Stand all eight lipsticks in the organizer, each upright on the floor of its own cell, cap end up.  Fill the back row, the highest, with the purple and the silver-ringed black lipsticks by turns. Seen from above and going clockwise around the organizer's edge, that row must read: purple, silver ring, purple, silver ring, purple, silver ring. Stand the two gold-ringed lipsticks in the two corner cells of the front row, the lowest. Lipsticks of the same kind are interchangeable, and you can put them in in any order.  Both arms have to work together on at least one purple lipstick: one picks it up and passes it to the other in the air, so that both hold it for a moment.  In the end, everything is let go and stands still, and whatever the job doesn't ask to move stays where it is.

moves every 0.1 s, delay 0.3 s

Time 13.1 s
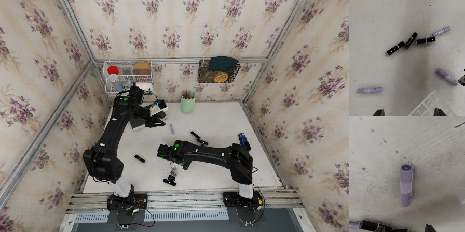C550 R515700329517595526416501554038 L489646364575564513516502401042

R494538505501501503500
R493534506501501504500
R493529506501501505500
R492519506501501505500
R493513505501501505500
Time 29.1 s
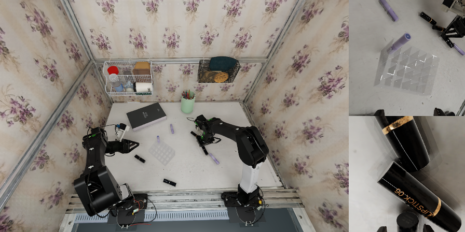C550 R549714364498600504595501532033 L449676347572555542569444455042

R503509497498501499489
R501503500499501500490
R501503499500501499490
R501503500500500499494
R501503500500500499494
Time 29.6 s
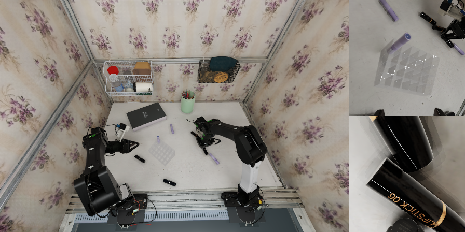C550 R550718362499600500595501532020 L449676347572555542569444455042

R500497499501501501494 L500495500503500501500
R500491499502501502504 L499490500505500503500
R495480497502508506500 L497487503505498507500
R491469496503516511500 L494485505504496511500
R481460498498530518500 L490498512495489517500
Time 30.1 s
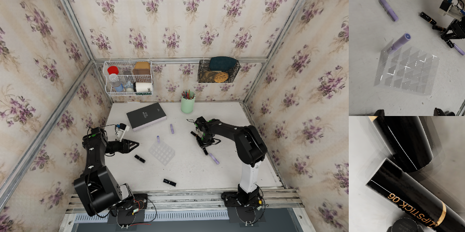C550 R550718362499600500595501532020 L449675347572555542569444454042

R472452502494541523500 L487511520486484521500
R466452509487549526500 L490517534483474524500
R462452513481553527500 L490516547483466526500
R462453514475554526500 L498505558492457523500
R463459511469554525500 L502494567501450520500
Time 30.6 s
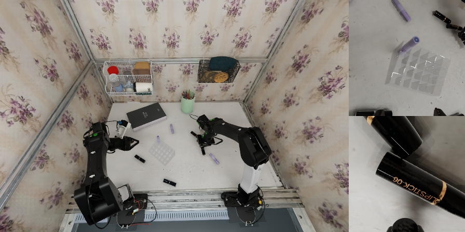C550 R546712362486599499599514503020 L449673349559567545580456460042

R466460508463552524500 L514479568514444511500
R467457507460551523500 L523467569523440504500
R471453511461546522500 L537457560532439492500
R474452513463542521500 L546449552538440482500
R482458515472531517500 L555448534541444471500
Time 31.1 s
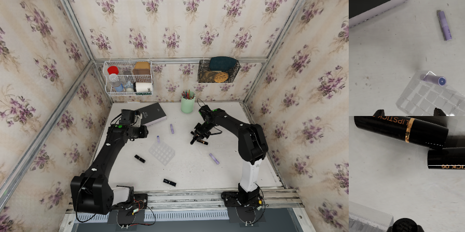C550 R534700370454589491571530437020 L460674366521582553597476497042

R487464516480522513500 L560447520543448464500
R492472511488512509500 L564456502539458462500
R494477505494507506500 L565464488535467463500
R496482499496503504500 L562480476526480471500
R496483498498501503500 L561493468519490478500
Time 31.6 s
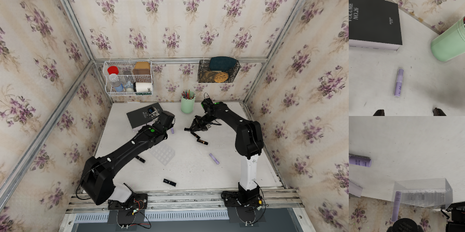C550 R528689379433573489529512405020 L493660375499552585578447534042

R496483498499500503500 L546508473511495489500
R496484498500500503500 L534518480506497496500
R497484498500500503500 L516523492503496501500
R497485498 L503524500502495504500
R497486499 L498519503502495504500
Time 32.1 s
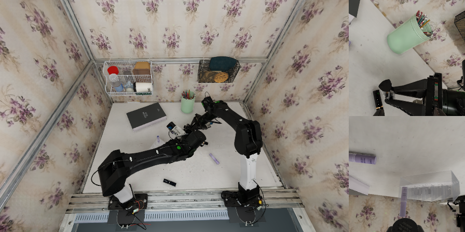C550 R528689379432572488527510404020 L518661362504537593563427526042

R498488499 L495517503502495505500
R499492499 L494514502502495504500
R499494499 L494511502502496503500
R500495499 L494508502503496503500
R500495500 L493508502503496503500
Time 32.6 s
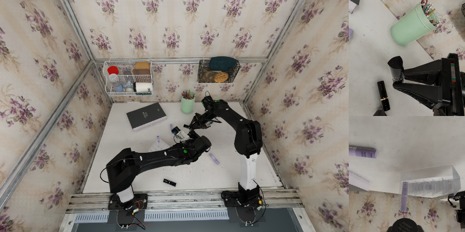C550 R527686379431571488526509404020 L522668361503538592565429528042

R500495500 L493508501503496503500
R500496500 L493508501502496503500
R500496500 L495507501502497503500
R500496500 L497504501501498502500
L498502501
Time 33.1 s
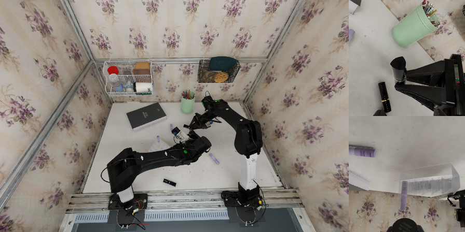C550 R527686379430571488526509404020 L521670361501537593565429528042

hold
hold
hold
hold
L500502504
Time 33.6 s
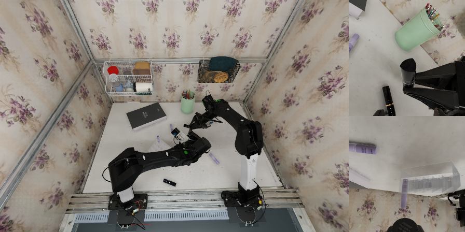C550 R527685379430571488526510404020 L520670361498536593566430528042

L500503509
L500506517
L499509526
L500511533499501500500
L501512536
L504509530499503498500
L507504524500504498500
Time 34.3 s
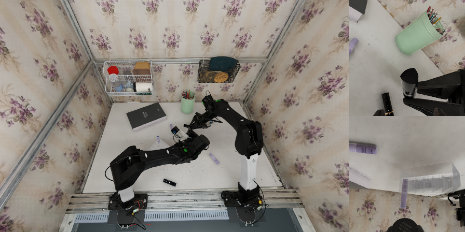C550 R527685379430571488526510404020 L519672367496536593565430529042

L509499516500504497500
L509497513500504497500
L508495509500504497500
L508494507500503497500
L507493506500503498494
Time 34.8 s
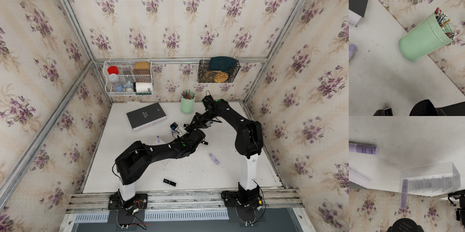C550 R527685379430571488526510404020 L518678376495536593566431531042

L507494505500503498494
L507493505500503498489
L506495504500502498489
L505496504500502498489
L503498502500501499489
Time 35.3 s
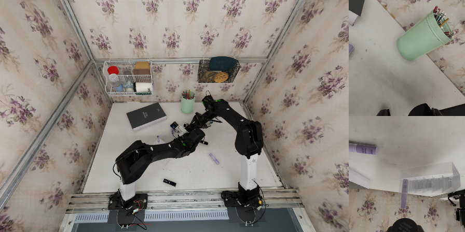C550 R527685379430571488526510404020 L519677377496536593566431530035

L502498501500501499489
L500500501500500500489
L500500501500500500494
L501500500500500500494
L501500500500500500494
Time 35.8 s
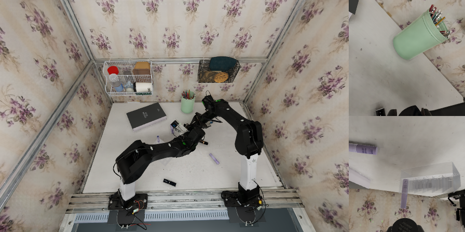C550 R527685379430571488526510404020 L520676378498536593565430529020

L501500500500500500504
R500501500500500500520
R500501500500500500520
R500501500500500500513
L499498500
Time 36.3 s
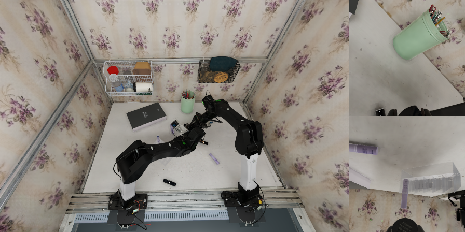C550 R527685379430571489526510404026 L520676378498536593565430529020

L499498500
L499498500
R504497501501501500500 L499498500
R508493502502502501500 L499498500
R514485504506502502500 L486498496499499506500
R520477507511502503500 L474498492498499512500
R516473507523494504500 L446498481494498526500
R508474507534486505500 L421496471492497537500
R493484499543475505500 L405500464489496546500
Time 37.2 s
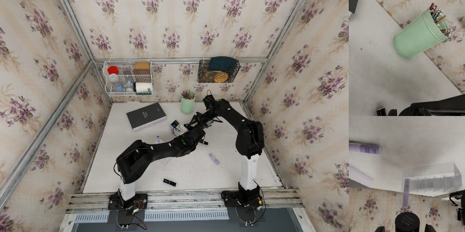C550 R529683380430570491524512404038 L520677378498537593567432529020

R482492495549468504500 L401506462487497551500
R476495491552464503500 L420516469486497545500
R470494487555462503500 L440521475487498538500
R470492485558462504500 L464518485490499526500
R472490485559462504500 L477514490494499517500
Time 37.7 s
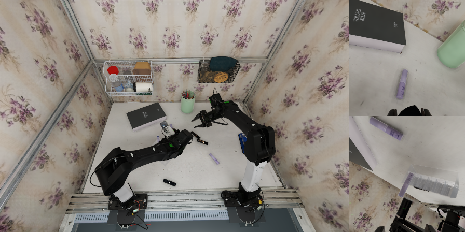C550 R530676379426567503541549423038 L492676368479542588588468536020

R474489483558464505500 L484507494497498510500
R475490481556466505500 L487505495499498507500
R481496477543472504500 L489505495499498506500
R485499475532478503500 L490504496500498505500
R490499483521486503500 L490504496500498505500
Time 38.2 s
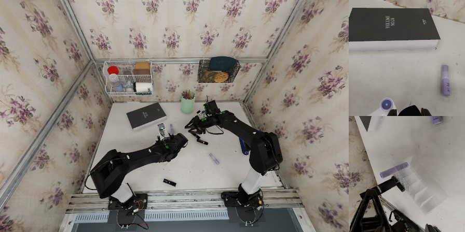C550 R519676368420560507560580495038 L483681365469545584592493538020

R494500488513491502500 L490504496500498505500
R496497496509495502500 L491504496500498504500
R497497499507497502500 L494502497500499503500
R497497499506497502500 L497500499
R497497499505498502500
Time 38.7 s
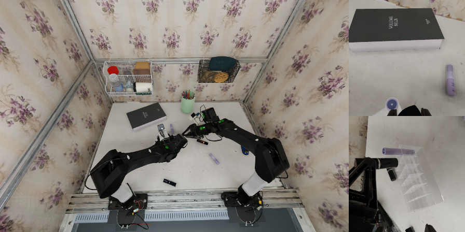C550 R516677361418557505557579523038 L482681364467544583592496539020

R497497499504498502500
R497497499504498502500
R498497499504498501500
R498498499503499501500
hold
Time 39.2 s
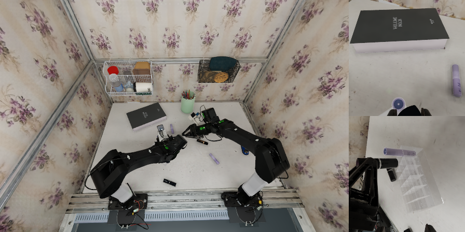C550 R516677361418557506556579526038 L480682364465543583592498540020

hold
hold
hold
hold
L500502500499501501500
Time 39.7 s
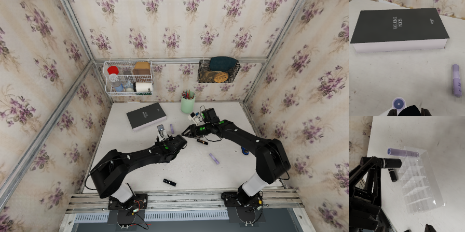C550 R515676361417555506555579529038 L480682364465543583592499539020

L500505500498501503500
L501506501497501504500
L502508501497501504500
L502510501497501504500
L502511501497501504500
L502512501497501504500
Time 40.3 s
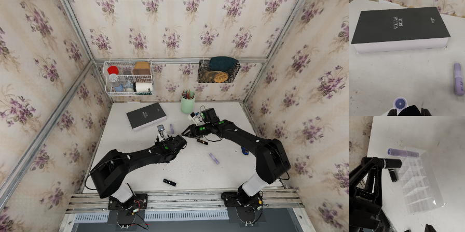C550 R515676361417555506555579529038 L480682364465544583592501539020

L502514501496500504500
L502512501497500503500
L502513501497500503500
L502512501497500503500
L502511501497500503500
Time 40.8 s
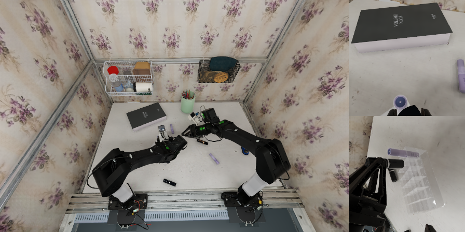C550 R515676361417555506555579529038 L480685364463545582592506538020

L502512501497500503500
L501512501497500503500
L501510501498500502500
L500511501500497497500
L499511501503493492500
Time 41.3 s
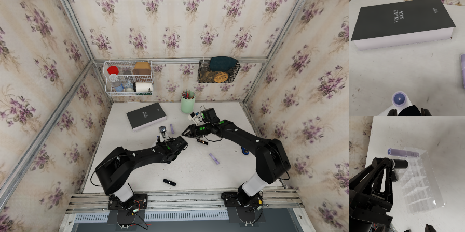C550 R515676361417555506555579529038 L480687364462545581592508538020

L498512501505490487500
L497512502506489485500
L497512502505490487500
L498514502504491489500
L500515501501494494500
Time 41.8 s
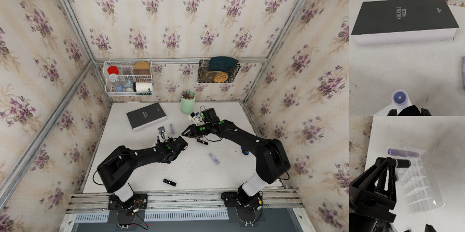C550 R515676361417555506555579529038 L480689364461545580590501543020

L501515501499497498500
L502514501497499502500
L503514500496501504500
L503512500497501504500
L503511501496502505500
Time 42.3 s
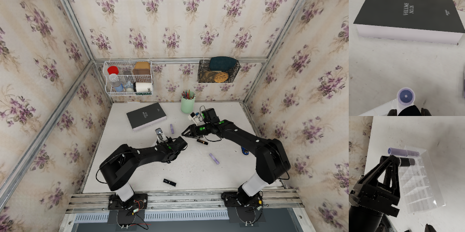C550 R515676361417555506555579529038 L478692364459546579586492550020

L503511501495502506500
L503510501496502505500
L503508501497502504500
L503505501498501502500
L503505501
